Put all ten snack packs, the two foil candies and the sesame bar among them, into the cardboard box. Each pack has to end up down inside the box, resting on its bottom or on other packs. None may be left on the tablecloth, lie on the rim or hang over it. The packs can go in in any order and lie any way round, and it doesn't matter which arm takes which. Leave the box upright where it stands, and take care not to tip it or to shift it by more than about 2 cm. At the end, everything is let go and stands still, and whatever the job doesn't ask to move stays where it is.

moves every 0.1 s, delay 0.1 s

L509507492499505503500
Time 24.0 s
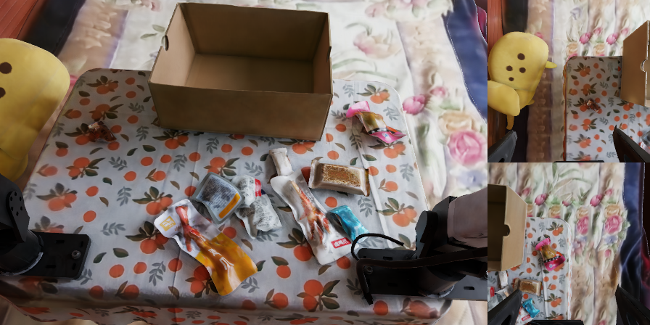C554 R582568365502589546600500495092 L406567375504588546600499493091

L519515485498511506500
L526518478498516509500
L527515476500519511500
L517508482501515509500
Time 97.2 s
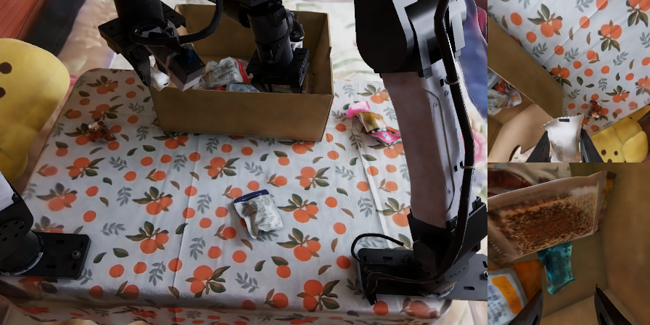C554 R521631380526596496590474466049 L465600360498600499427498431027

R495441509505494508505
R497441508504490512505
R501444505503488513500
R505440504504486516500
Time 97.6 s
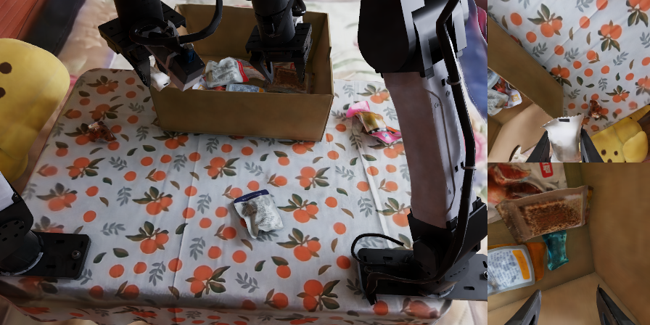C554 R520619381524597497593476471053 L465600360498600499427498431027

R513438503506485518500
R514446502506487517500
R521454498503485516509
R529464493500483514509
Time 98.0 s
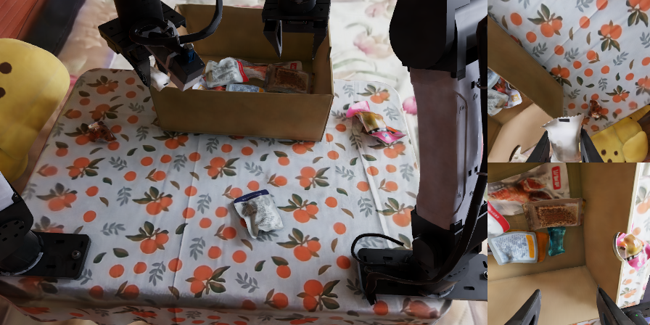C554 R524605382511599503598489482055 L465600360498600499427498431027

R530473492498483512500
R533480490497482512500
R535486488496480512500
R530489489496482511500
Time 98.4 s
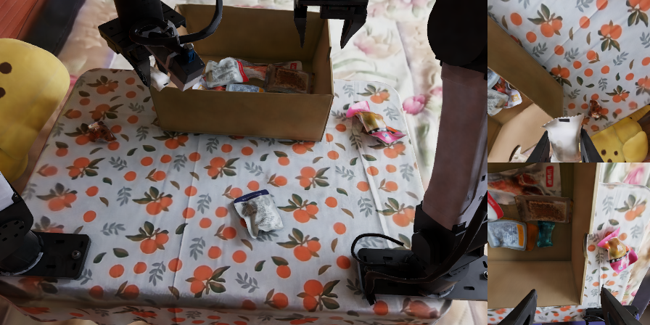C554 R535601381502600500600498494061 L465600360498600499427498431027

R528495490499481513508
R527501488501480515508
R524499490503483515505
R522503491504482515505
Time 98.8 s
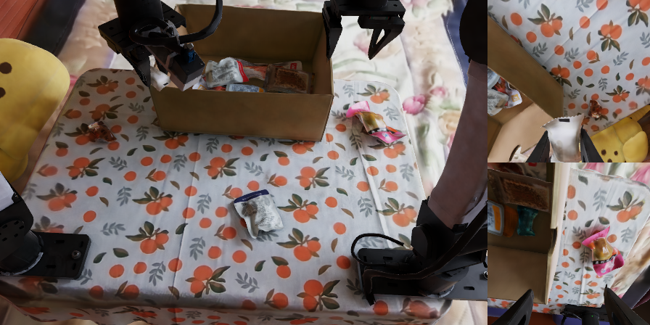C554 R547605378494600494599506508068 L465600360498600499427498431027

R519509492505481516505
R517508491504482515500
R515511492505482515505
R513513494507482516505
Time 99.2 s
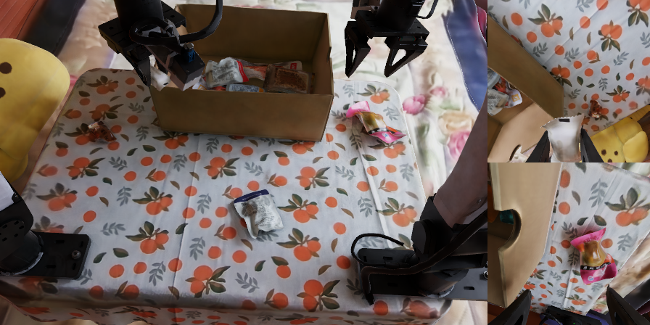C554 R555612375484598491596517521074 L465600360498600499427498431027

R513514494507483516500
R506504496507487512500
R503501498507489511500
R502502499507491510500
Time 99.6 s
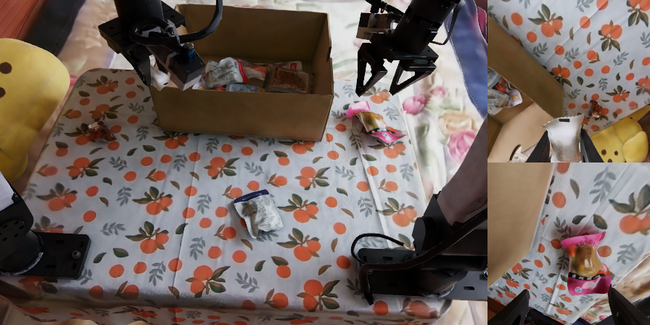C554 R560621373475596490590527535077 L465600360498600499427498431027

R505503499507493510500
R504502499506493509500
R502500500506494509500
R501499501505495508500
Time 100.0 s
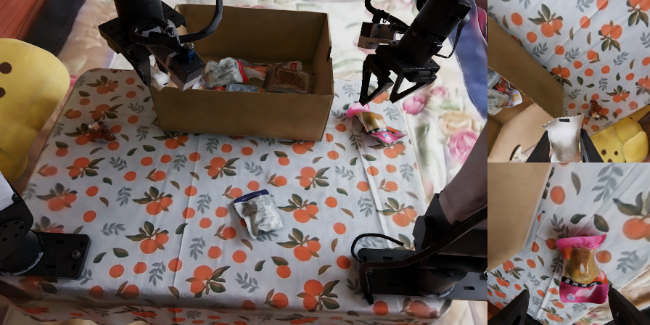C554 R562625372471595491587530540077 L465600360498600499427498431027

R500499501505496507500
R500499502504496507500
R501500501504497507500
R501501501504497507500
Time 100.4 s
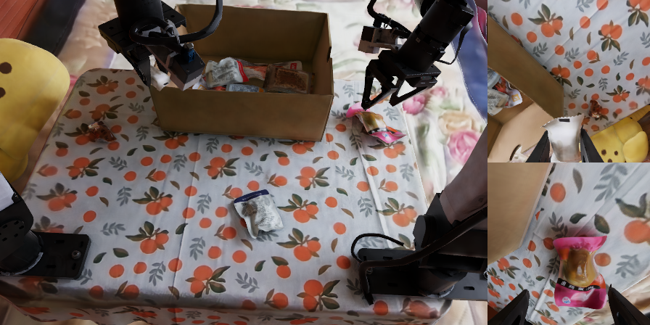C554 R563627372469595492584531544077 L465600360498600499427498431027

R500499501503498506500
R498497501502498506500
R498495502502499506500
R498495503502500505500
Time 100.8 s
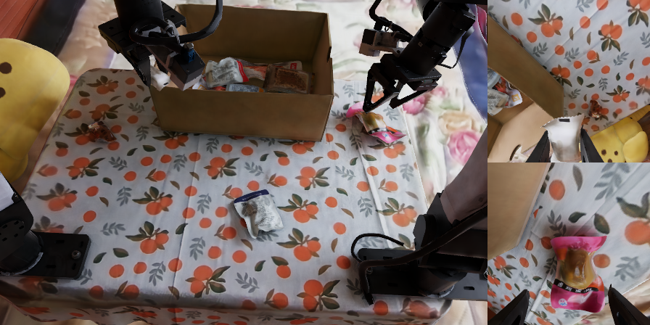C554 R563628371468594492583532546077 L465600360498600499427498431027

R498494503503500505500
R498494503503500505500
R499495502502500504500
R499495502502500503500
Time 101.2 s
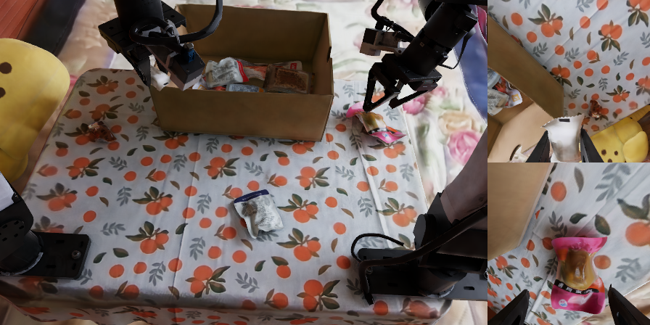C554 R563628371465593492582534546077 L465600360498600499427498431027

R499496502
R499496502
R500497501
R501497501
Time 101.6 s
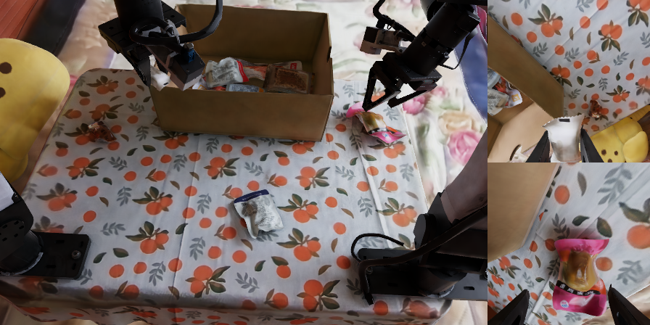C554 R563627372463593493581536546077 L465600360498600499427498431027

R501497501
R501498501
R501498502
R501497501
R501498501
R501498502
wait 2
